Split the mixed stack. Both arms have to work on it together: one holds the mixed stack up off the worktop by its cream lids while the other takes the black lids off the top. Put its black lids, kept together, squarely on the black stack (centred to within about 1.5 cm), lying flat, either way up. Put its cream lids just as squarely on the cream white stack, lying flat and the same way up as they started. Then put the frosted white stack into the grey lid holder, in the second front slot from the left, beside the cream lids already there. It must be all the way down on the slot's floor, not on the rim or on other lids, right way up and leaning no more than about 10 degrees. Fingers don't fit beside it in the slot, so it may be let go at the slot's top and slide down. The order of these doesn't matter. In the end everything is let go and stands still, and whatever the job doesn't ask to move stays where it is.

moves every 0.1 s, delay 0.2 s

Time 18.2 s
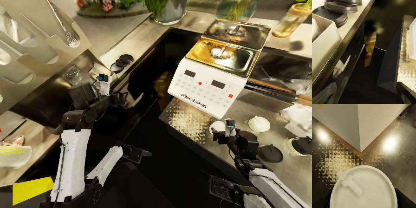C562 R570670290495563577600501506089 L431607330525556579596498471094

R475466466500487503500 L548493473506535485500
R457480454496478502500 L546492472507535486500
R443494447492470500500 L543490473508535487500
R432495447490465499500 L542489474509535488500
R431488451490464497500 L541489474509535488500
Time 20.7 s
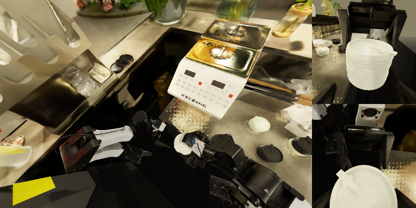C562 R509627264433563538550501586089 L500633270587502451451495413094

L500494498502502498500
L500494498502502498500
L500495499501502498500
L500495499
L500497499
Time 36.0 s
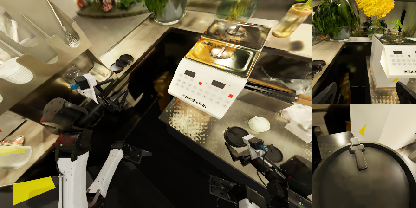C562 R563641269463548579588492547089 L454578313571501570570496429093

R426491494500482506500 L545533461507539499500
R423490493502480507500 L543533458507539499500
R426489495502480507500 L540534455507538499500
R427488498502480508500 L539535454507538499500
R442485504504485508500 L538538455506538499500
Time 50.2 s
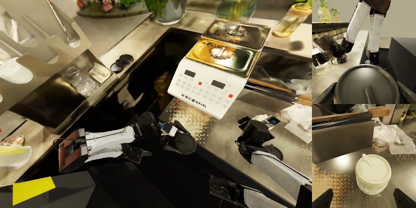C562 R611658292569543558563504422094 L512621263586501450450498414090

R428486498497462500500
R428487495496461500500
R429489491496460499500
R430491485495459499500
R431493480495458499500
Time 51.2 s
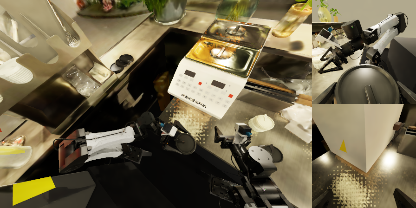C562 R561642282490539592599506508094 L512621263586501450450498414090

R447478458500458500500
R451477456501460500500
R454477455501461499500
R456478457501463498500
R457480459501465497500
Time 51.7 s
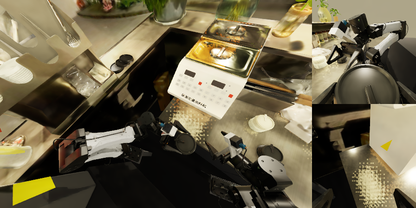C562 R543635269449538577584505554094 L512621263586501450450498414090

R455484467501469496500
R452489475501472495500
R457492484501478497500
R464490493502484500500
R480485500505492502500
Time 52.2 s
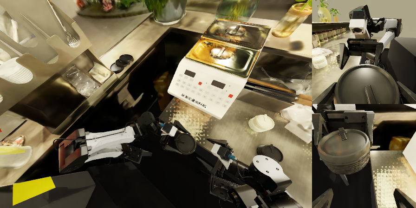C562 R525633257424543549556504583094 L512621263586501450450498414090

R490481502506497503500
R497480503506500503500
R498482501505500502500
R498483500505500502500
R498484500504500502500
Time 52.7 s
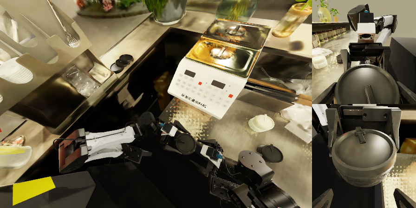C562 R521633258421543544550503586094 L512621263586501450450498414090

R499486500503500502500
R500491500
R500497500
hold
hold
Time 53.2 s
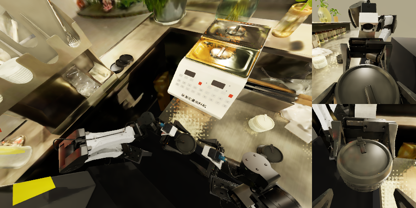C562 R520629258420540546550501586094 L512621263586501450450498414090

hold
R495501507500502499500
R490501515501503498500
R485500518501503499500
R484498519
R485495516502502501500
R487493514503502501500
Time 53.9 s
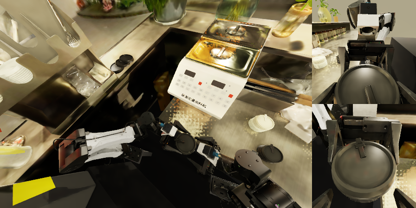C562 R516631261422542545551502586094 L512621263586501450450498414090

R487493511503500502500
R486495508502499502500
R490495505
R494495504
R498494503
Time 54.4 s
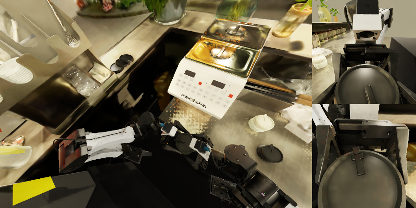C562 R511631264421542544550502587094 L512621263586501450450498414090

R499495503
R499496502
R499497502
R499498502
hold
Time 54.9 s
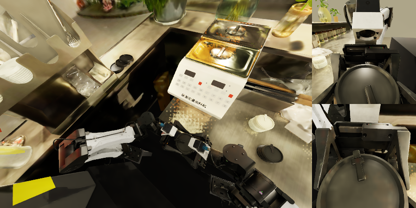C562 R510630264421541545550502587094 L512621263586501450450498414090

hold
hold
hold
R500500500500500500495
R500500500500500500495
R500500500500500500492
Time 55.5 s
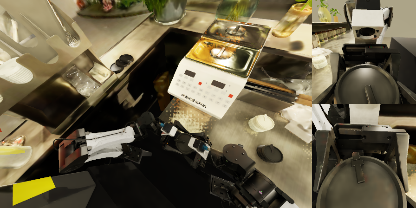C562 R510630264420541545550501587093 L512621263586501450450498414090

R501500501500500500492
R501500501500500500495
R501500501500501500495
R500500500500500500506
hold
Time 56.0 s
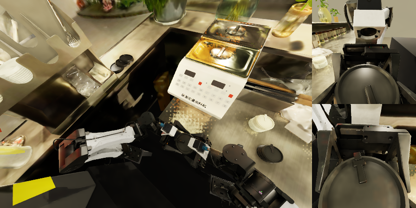C562 R510630264420541545549501587089 L512621263586501450450498414090

L499500500500500500514
L499500500500500500505
hold
hold
hold
hold
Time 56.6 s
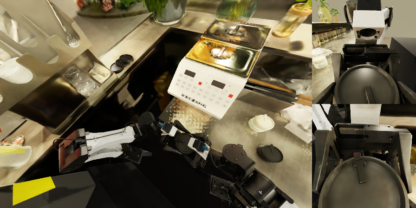C562 R510630264420541545550501587089 L512621263586501450450498414093

R509499491500498501500 L491500500500503500500
R517497483499496503500 L483500500500505500500
R535502488499502503500 L475500505500505500500
R548512494497507501500 L469502507500504501500
R560527505495514499500 L473505508499502502500
R565533510493517499500 L479507508498500503500
R568536512493519499500 L489509505498499503500
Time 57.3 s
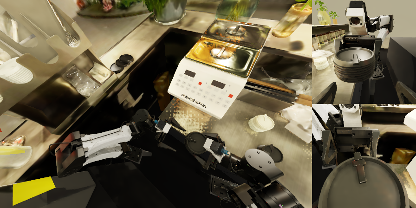C562 R526624266425532558561499579089 L504619266586500448448501414093

R568533512494520500500 L495509504497498503500
R567529502496521501500 L498508502497498503500
R566528495497522502500 L498507502498498503500
R562525481499522503500 L499506502498499502500
R558521471500522504500 L499506502498499502500
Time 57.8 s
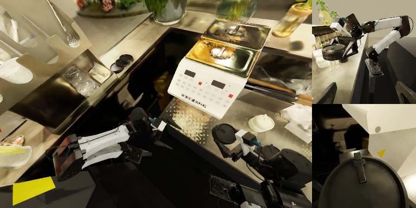C562 R561632275457535583589500546089 L502620268586500449449501414093

R553518458501523504500 L499506502498499502500
R549518451502524504500 L499506502498499502500
R544520442500525504500 L499506501498499502500
R539518438499524503500 L499504501
R530516437499520504500 L500503501
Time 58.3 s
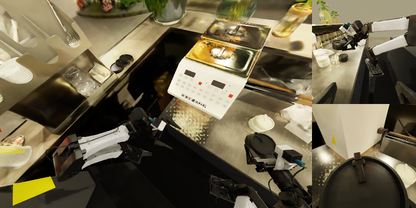C562 R595638258505536593600498495089 L502620268586500449449500414093

R525515437499519502500
R523515442502518500500
R522516450504517498500
R506527478504507497500
R499535494503502497500
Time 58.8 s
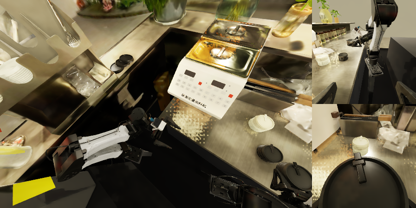C562 R615647230537541584591502458089 L502621268586500449449498414093

R493539503504500499500
R493535505504500500500
R494520505503500500500
R494508506504500500500
R492502507505500502500
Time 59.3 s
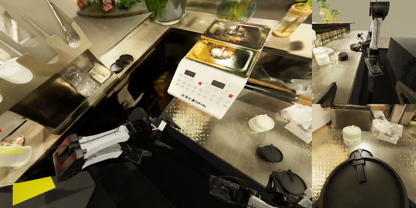C562 R616660227540540583591497458089 L502621268586501449449498414093

R489500509506500505500
R488499510507500506500
R487499510507501506500
R488498510507501506500
R491497508506501505500
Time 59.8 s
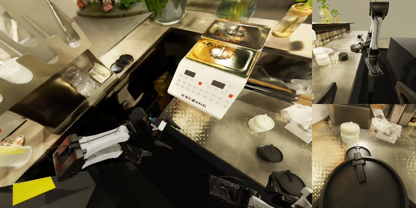C562 R617662227540540582591494458089 L502621268586500449449498414093

R496495505505501503500
R498495503504501502500
R499496502
R499498501
hold
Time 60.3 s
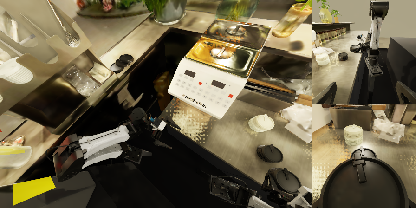C562 R614661229539538584590501457089 L502621268586500449449498414093

hold
hold
hold
R505502510498499500500
R510504520497499500500
R521507530495501500500
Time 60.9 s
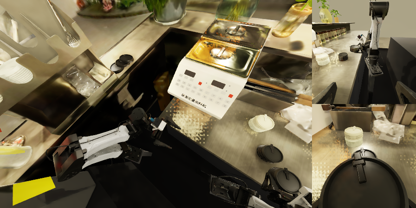C562 R614661229539537584590502457089 L502621268586500449449498414093

R534508530494507501500
R545505530497511500500
R554500532499514499500
R550494534503511497500
R545486535506508494500
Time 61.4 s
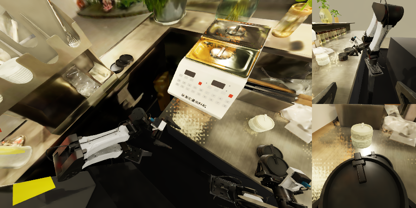C562 R615666245531543584593503464089 L502621268586500449449498414093

R538483522506508492500
R532480508504509489500
R527480501503508489500
R520486500501506491500
R516489500500504492500
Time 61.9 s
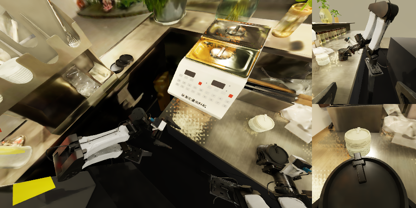C562 R622666254533540585592508461089 L502621268586500449449498414093

R514491500500504492500
R512491500500502493500
R509493500500501494500
R506495500500501496500
R505496501500500497500
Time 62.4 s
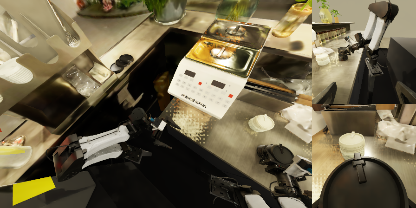C562 R625664254538538584591504458089 L502621268586500449449498414093

R503497501
R501498501
R501498500
R501498501
R501498501
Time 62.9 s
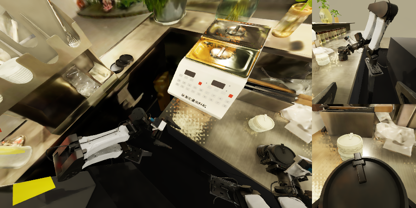C562 R626663254539538584590502457089 L502621268586500449449498414093

R501498500
hold
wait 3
R499507500
R499513500
R499516500
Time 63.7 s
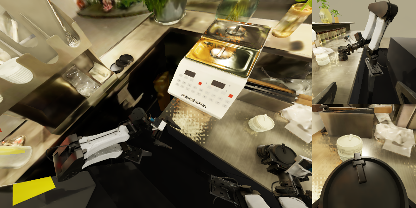C562 R626663254539538584590502457090 L502621268586500449449498414093

R498514500
R498511500501500497500
R498509500501500496500
R498505500501500496500
R497501500501500497500
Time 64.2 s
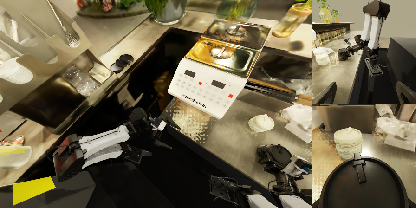C562 R627670254538539584590504457090 L502621268586500449449498414093

R497499500500500498514
R496501499500500499506
R495502499
R495502499
R496502499
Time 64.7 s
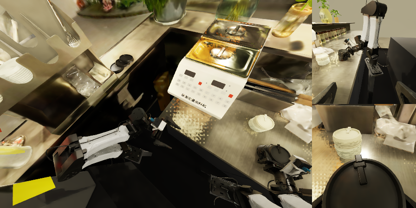C562 R627670254539537584590502457094 L502621268586500449449498414093

R497501500
R496490499502498500500
R493479499503497501500
R488472491504496501500
R483472484504496503500
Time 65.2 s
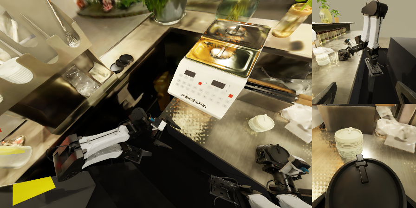C562 R626667254539535585591500459094 L502621268586500449449498414093

R481478473503498506500
R477482469502498508500
R478492472499499510500
R478500479497499512500
R479505491498497511500
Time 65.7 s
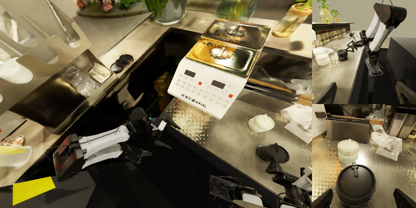C562 R625654241545532584589493455094 L502621268586500449449498414093

R482505499500497509500
R487502502502497506500
R492499502502498505500
R496497501502499504500
R498497501502500503500
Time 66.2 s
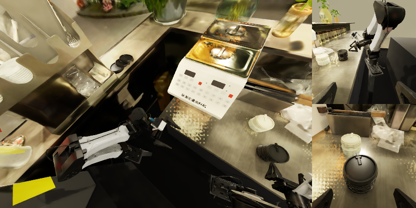C562 R620656239540538583590498457094 L502621268586500449449498414093

R499496500502500502500
R500497500
R500498500
hold
hold
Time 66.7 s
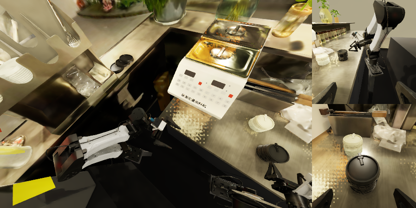C562 R619655239539537584590501457094 L502621268586500449449498414093

hold
hold
hold
hold
hold
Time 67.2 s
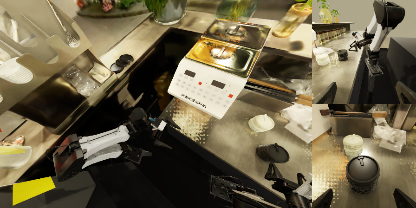C562 R619655239539537584590501457094 L502621268586500449449498414093

hold
hold
hold
hold
hold
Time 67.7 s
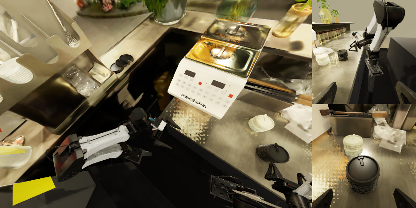C562 R619655239539537584590501457094 L502621268586500449449498414093

hold
hold
hold
hold
hold
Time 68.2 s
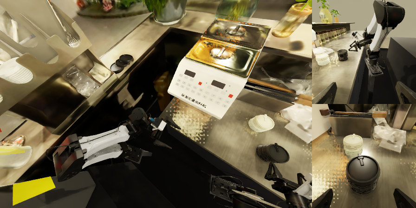C562 R619655239539537584590501457094 L502621268586500449449498414093

done
